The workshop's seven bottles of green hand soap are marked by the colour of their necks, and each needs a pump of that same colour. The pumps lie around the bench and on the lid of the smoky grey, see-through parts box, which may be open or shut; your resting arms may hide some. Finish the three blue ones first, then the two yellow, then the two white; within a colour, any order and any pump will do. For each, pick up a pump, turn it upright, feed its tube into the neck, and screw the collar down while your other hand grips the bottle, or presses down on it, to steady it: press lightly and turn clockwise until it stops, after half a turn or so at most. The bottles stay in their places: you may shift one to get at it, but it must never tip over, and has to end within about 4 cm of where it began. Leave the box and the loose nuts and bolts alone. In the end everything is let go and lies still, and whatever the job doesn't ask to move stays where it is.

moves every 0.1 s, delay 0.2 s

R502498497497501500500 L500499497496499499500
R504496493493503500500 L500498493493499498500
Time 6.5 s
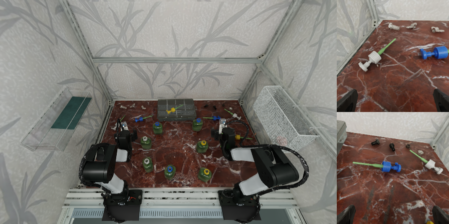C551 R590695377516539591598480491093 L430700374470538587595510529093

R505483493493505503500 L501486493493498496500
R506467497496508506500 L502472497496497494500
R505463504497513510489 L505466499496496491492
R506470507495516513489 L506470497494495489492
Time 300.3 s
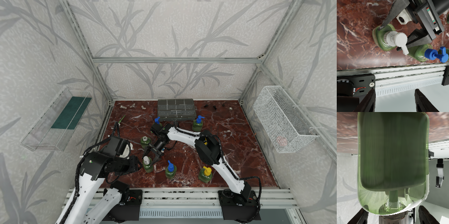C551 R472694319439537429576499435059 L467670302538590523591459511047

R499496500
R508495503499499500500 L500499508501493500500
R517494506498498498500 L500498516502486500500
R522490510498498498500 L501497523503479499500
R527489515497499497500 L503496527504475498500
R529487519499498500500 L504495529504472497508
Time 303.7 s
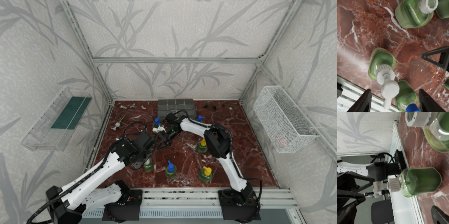C551 R485687338424523440515597517090 L474681320508594533567470568057

R505492503523495528500
R506495502523495527500
R505496502523495527500
R506499501523496527500
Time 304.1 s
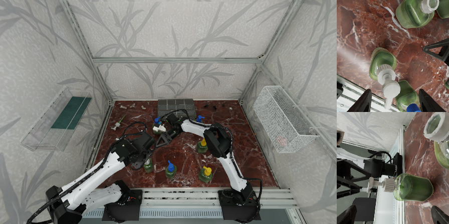C551 R485688339422518440490591540090 L474681319508594533567471568057

R506502500522496526500
R507503500522496525500
R505498501523496526500
R506500500523496526500
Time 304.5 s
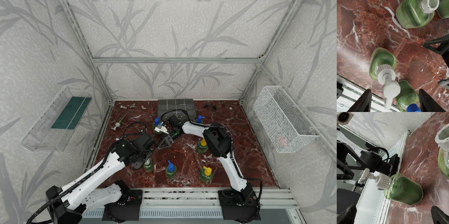C551 R487691339421514441471577557090 L474681319508594533567471568057

R507505497522496524500
R506505496522497523500
R505506495521497522500
R504508493519497521500
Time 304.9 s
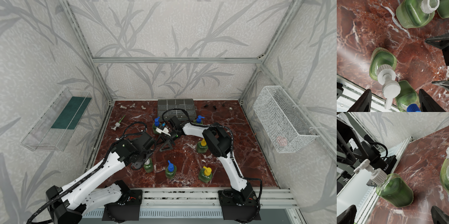C551 R487693339420511441457559569090 L474681319508594533567471568057

R502504493519497520500
R501504491519497519500
R500505489518497518500
R498504488517497518500
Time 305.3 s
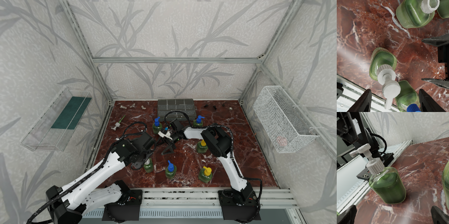C551 R489699337419509442448536577090 L474681319508594533567471568057

R495503486517497517500
R491502484515496516500
R489504483513496514500
R488508481510495512500
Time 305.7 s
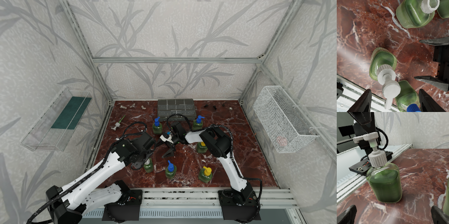C551 R488701335419507442444517581090 L474681319508594533567471568057

R488510478508495510500
R487513476504494506500
R488515475500493502500
R491513480499495500500
